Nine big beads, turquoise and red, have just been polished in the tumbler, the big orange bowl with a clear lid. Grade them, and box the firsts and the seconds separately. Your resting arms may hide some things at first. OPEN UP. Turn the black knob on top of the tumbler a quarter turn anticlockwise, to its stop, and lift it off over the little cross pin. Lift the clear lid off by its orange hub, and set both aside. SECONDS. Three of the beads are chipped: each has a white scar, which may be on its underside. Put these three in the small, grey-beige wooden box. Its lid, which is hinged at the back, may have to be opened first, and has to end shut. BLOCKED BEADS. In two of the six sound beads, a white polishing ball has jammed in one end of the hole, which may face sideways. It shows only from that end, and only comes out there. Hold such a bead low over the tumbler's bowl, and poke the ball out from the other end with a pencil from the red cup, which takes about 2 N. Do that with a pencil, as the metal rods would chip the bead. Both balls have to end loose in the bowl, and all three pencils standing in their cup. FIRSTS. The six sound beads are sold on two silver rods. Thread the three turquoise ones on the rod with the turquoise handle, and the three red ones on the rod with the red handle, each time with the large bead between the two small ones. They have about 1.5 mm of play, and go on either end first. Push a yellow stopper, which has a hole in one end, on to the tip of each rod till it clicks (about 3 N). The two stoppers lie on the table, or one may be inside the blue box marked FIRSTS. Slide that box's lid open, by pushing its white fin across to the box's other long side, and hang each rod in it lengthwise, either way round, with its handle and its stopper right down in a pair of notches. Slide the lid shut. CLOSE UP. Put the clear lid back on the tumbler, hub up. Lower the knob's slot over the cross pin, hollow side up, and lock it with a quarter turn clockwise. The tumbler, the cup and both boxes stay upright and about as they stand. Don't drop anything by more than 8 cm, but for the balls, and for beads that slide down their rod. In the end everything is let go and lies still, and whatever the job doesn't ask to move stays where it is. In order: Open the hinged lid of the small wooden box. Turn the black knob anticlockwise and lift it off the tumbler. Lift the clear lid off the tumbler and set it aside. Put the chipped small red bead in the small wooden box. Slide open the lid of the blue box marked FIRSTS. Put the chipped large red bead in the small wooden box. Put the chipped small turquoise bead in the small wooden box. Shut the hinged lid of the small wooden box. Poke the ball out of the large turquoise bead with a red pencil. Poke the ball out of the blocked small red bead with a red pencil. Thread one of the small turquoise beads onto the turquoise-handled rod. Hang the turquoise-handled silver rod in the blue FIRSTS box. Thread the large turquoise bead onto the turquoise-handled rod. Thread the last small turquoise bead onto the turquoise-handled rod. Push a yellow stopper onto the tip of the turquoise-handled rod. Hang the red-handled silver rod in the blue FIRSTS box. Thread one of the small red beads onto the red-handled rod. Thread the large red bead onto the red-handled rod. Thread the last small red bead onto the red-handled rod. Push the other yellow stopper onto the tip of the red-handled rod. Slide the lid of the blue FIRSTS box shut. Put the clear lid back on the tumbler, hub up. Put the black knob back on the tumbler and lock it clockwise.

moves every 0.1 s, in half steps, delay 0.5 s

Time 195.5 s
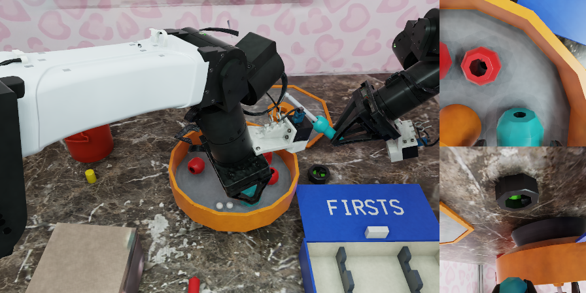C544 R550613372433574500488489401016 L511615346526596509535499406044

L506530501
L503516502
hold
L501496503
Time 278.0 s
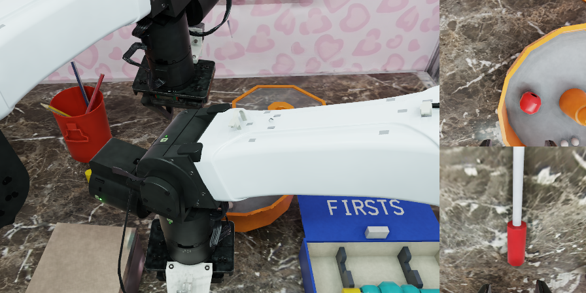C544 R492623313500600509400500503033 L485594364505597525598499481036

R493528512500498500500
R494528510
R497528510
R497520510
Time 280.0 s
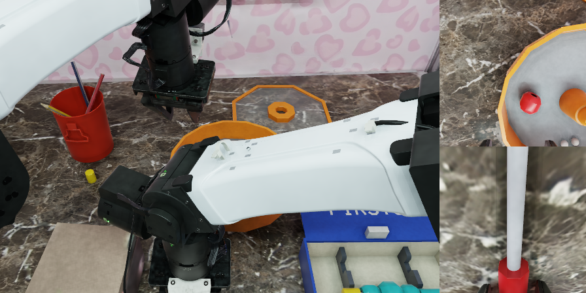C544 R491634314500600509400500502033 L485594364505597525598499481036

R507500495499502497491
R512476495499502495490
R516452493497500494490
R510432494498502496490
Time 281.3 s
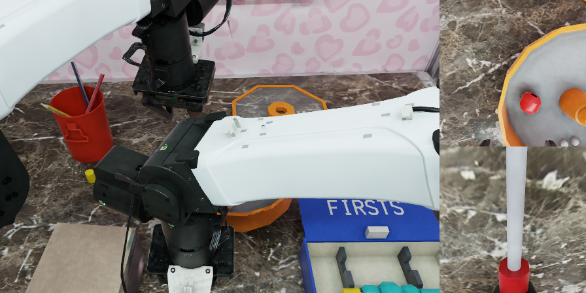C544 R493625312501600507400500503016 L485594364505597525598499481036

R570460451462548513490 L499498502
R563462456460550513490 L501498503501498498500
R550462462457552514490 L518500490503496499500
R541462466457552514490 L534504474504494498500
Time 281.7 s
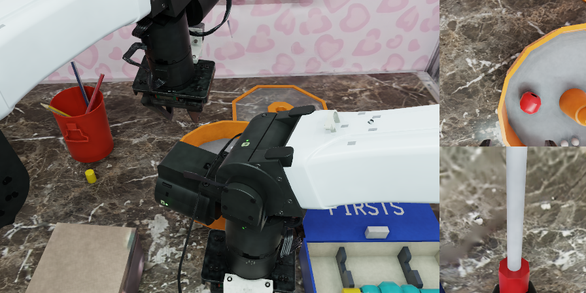C544 R510619304498600497401498516016 L485594364505597525598499481036

R533462468456552516490 L558510444504494498500
R527462470456552516490 L574504425505492496500
R521462473456552516490 L586490421509492493500
R514462476455552518490 L592484426511492493500
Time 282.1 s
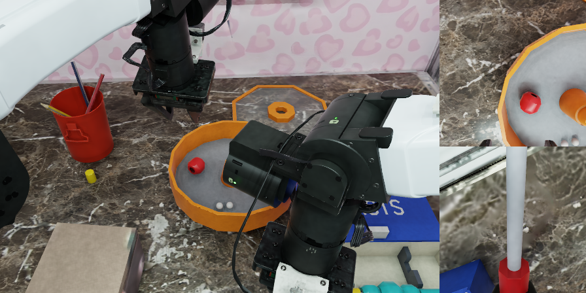C544 R522614299489598483408497540016 L486594364506597525598499481036

R507464481455552518490 L583490445510492494500
R503464483455552518490 L574500457509492496500
R496464486457554519490 L555510481505492499500
R492466490457554519490 L547518502504494500500
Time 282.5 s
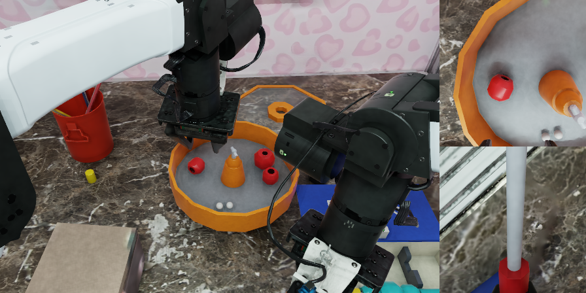C544 R528610298476592470423501564016 L496602354503598520598501480036

R488466493456554520490 L535526535502494504500
R485466498456554520490 L528528551501496505500
R486466501457554521490 L521522563502496504500
R484464504460554521490 L512520563
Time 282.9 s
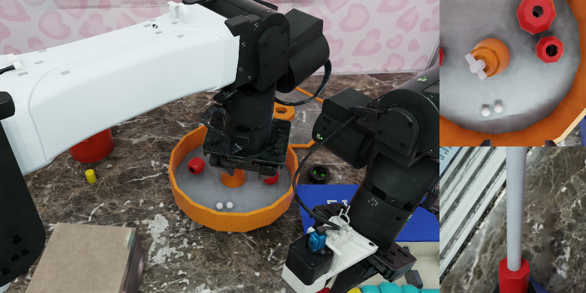C544 R530607299461584462443510581016 L511603342506597523597499478036

R487468502466548519490 L498510547501496503500
R492472502472540516490 L490502529501496503500
R491478499482526515490 L483498506
R492480498490514513490 L487492502
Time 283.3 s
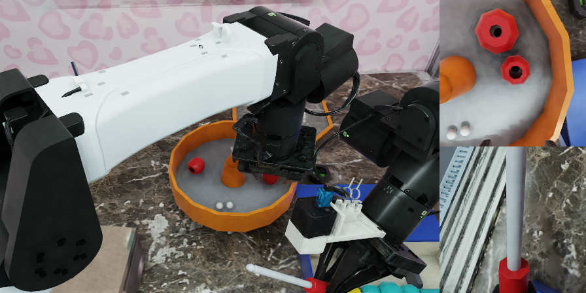C544 R530605300445573459466525591016 L520608346507597524598499478036

R490482497496508511490 L491494504
R493482496498504508490 L491496504
R493484496498504508490 L492496502
R494484494500502507490 L494498503
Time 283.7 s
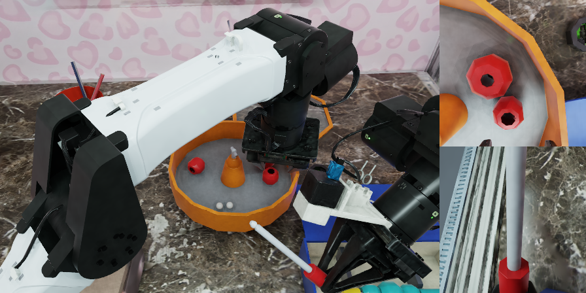C544 R530603301433564463486538591016 L522611354507597525598498480036

R496486495500502507490 L495498501
R498492496 L496498502
R497498498 L498498503
hold
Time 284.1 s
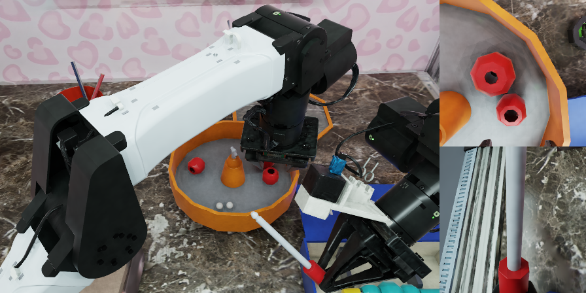C544 R530602301430562463489541591016 L522610353506597524598498480036

L499504502
L497506501
L497506501
L498506499
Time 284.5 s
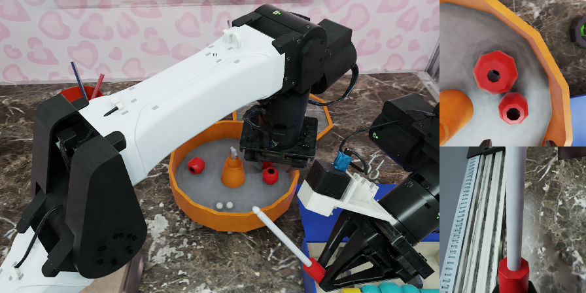C544 R529600301428559464488540591016 L521610353506597524598499480036

L498506499
L498504499
hold
hold
hold
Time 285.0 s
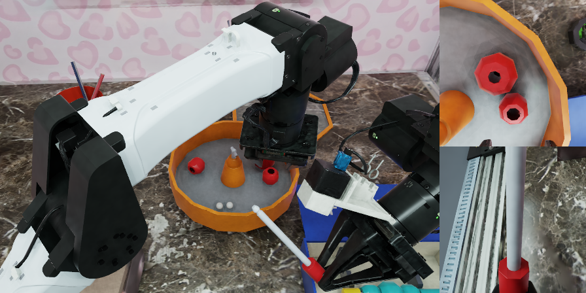C544 R529600301428559464488540591016 L521609353506597525598499480037

hold
hold
L501514505503500499500
L504526514
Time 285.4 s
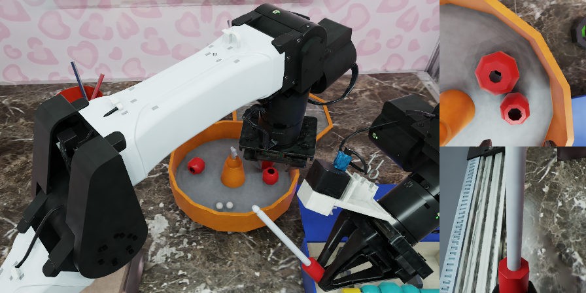C544 R529600301428559464488540591016 L521610353505597524598500480037

L504518514
L509498519508500491500
L510502518507500492500
L506506513506500494500
L511490513507502492500
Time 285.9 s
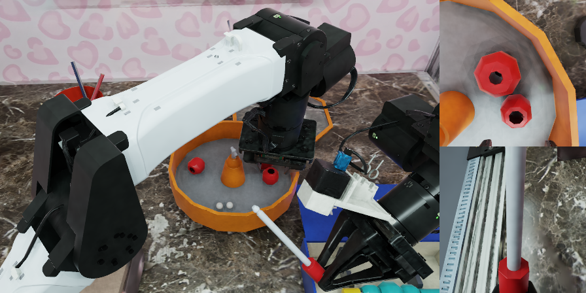C544 R529600301428559464488540591016 L520613353503597523598501480037

L511492513507502492500
L511488513507502492500
L510492511506500494500
L508494510506500494500
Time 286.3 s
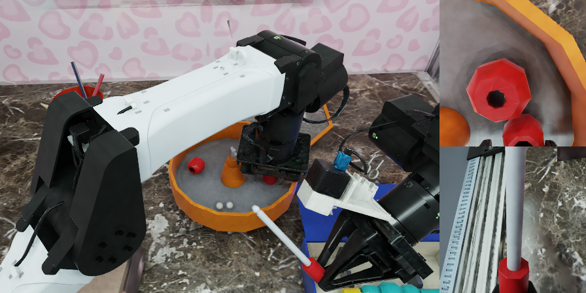C544 R529600301428559464488540591016 L520619354502597522598502481037

L508492510504500493500
L506492506503500495500
L504492505
L504492505
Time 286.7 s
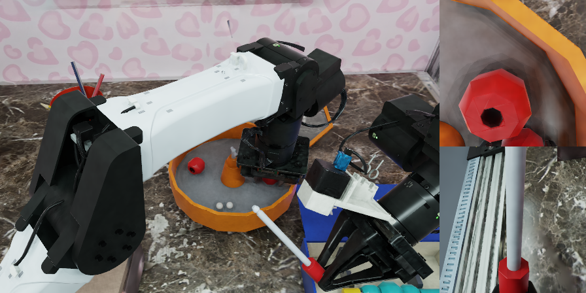C544 R529600301428559464488540591016 L520621355503597523598502481037

L504492505
L505492503
L505492503
L503492502
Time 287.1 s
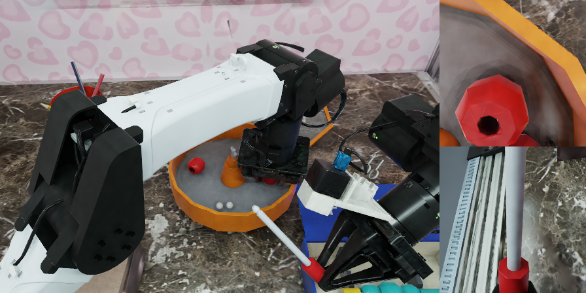C544 R529600301428559464488540591016 L520622356504597524598501481037

L503492502
L503492502
L503492499
L503492499
L502492497
L502494497
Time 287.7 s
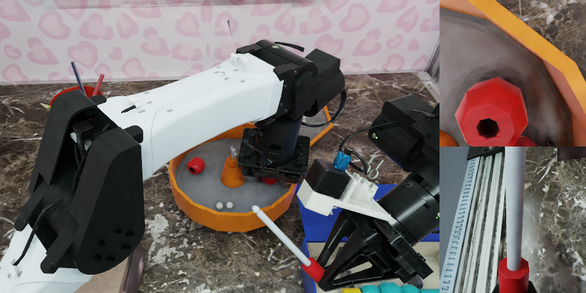C544 R529600301428559464488541591016 L521622357504597524598501481037

L500494493500502500478
L496494491497500501478
L492474479495500504488
L489452468494500506489
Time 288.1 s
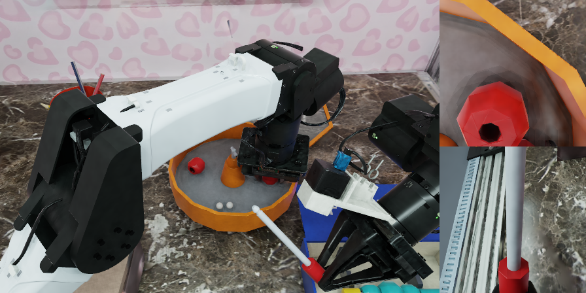C544 R529600301428559464488541591016 L521622357505597525598500481037

L492424465495500501489
L499404467498498496489
L503402460496494484490
L503412451491490476490
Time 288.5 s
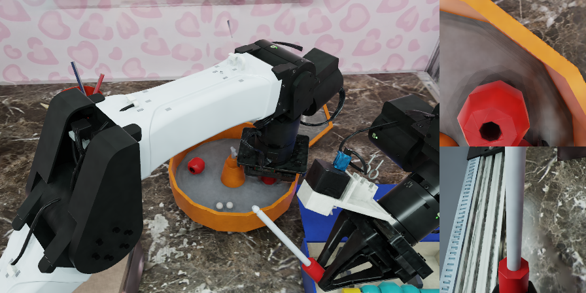C544 R529600301428559464488541591016 L520622357504597525598500481027

L488414426480484467490
L485398415474478457490
L479386405472474449490
L482378404472472442490
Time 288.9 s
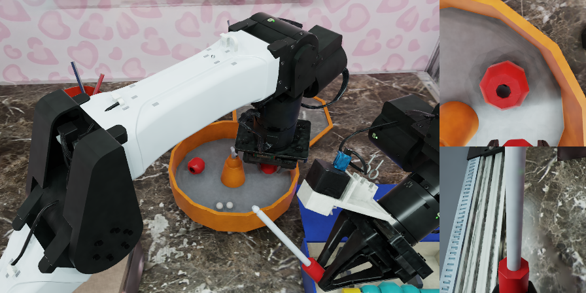C544 R529600301428559464488541591016 L520611355506597524598499481026

L478388404470472441490
L480396403466472439490
L480410400465472440490
L477420396465472440490
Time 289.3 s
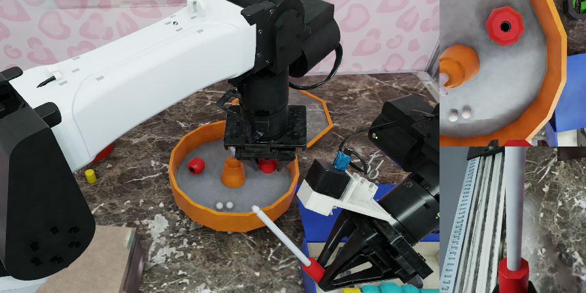C544 R529600301428559464488541591016 L517599343517597515598485488026

L475440411473478452490
L474456429480482463490
L493470464486490476490
L507486488492494486490
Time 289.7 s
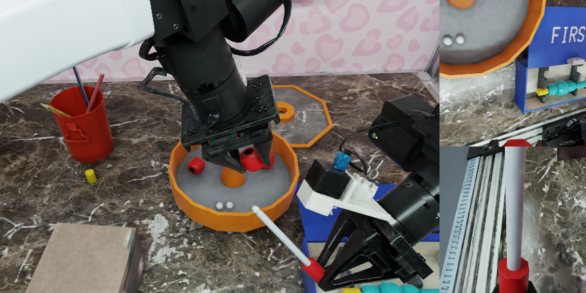C544 R529600301428559464489541591016 L509580325544590505589456508026

L515494502494496490490
L513498505497498494490
L510500503
L510496503
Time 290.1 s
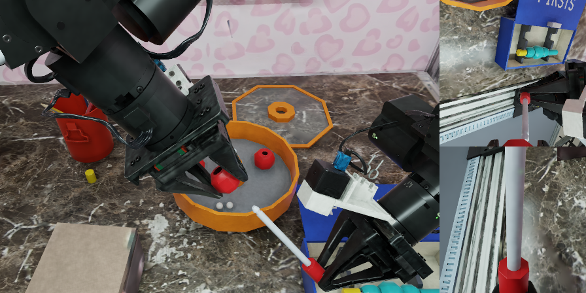C544 R529600301428559464489540591016 L502573312558581501579443521026

L508498502
L506500501
L503502502
hold
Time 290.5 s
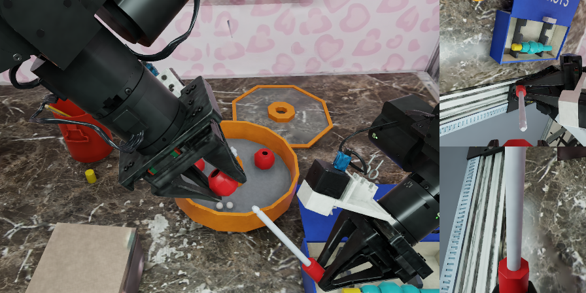C544 R529600301428559464489540591016 L502572311561579501577440524026

hold
hold
hold
hold
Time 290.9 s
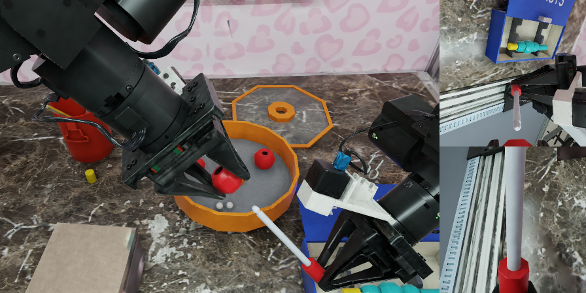C544 R529600301428559464489540591016 L503572312563578501575439524026

hold
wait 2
L499504506
L498508515500500504490
L502510508
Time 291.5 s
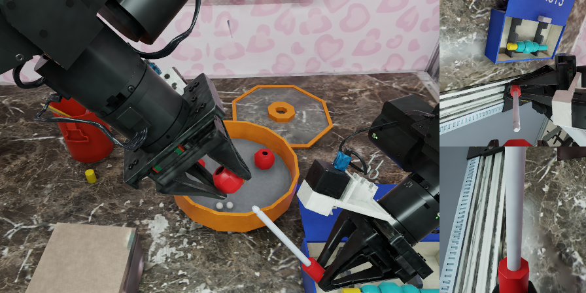C544 R529600301428559464489540591016 L504572312563578501575439525026

L509508501
L511500490
L512502488
L510502492
L507502492
L507498495
L506498494
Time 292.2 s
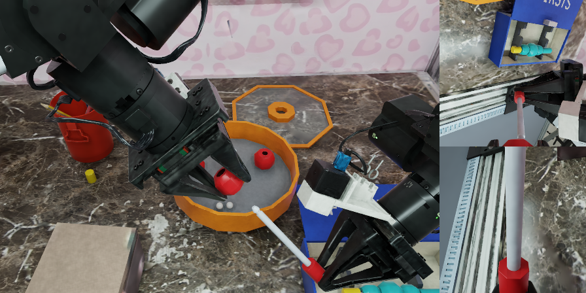C544 R529600301428559464489541591016 L504574313561579499576441526026

L507498492
L508498491
L505496491505498499490
L501492494505498499490
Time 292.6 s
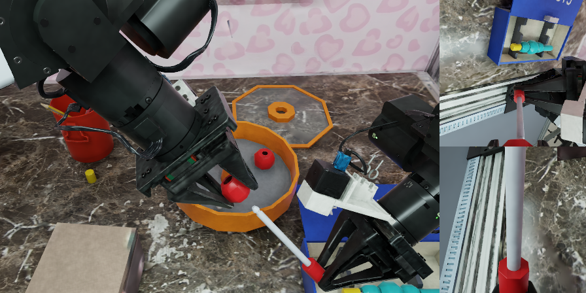C544 R529600301428559464489541591016 L506576312561579498577441526026

L498488499506498497490
L498486499506500497490
L498486496506500497490
L498486496505500499490
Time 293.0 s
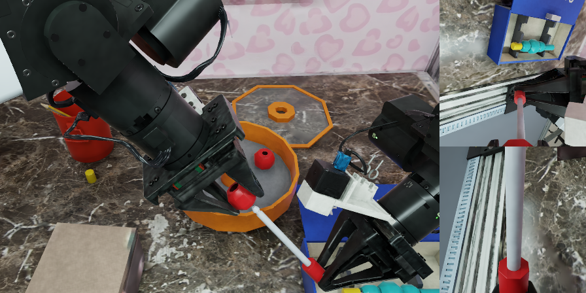C544 R529601301428559464489540591016 L507578310561579498577442526026

L497488498505500499490
L498490499
L498494499
hold
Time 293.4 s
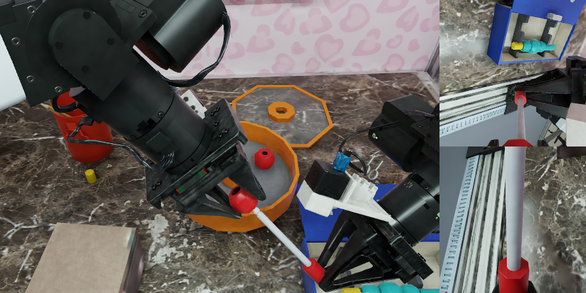C544 R529601301428560464489540591016 L508578310561579498577441526026

hold
hold
hold
L503498499
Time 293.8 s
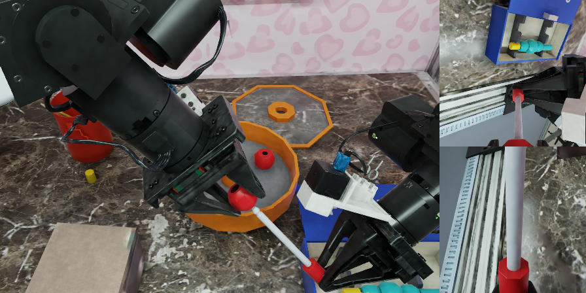C544 R529601301428560464489540591016 L507577310562579500576440525026

L505500499501498498490
L508502498
L509504496
L508510498
L510514499
L511516502
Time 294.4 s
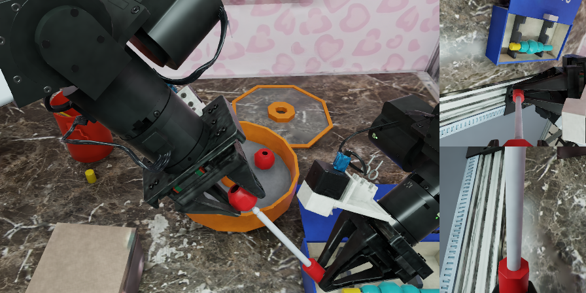C544 R529601301428560464489540591016 L507577310561579500576440525026

L512518503
L516520500
L519520499
L522520499
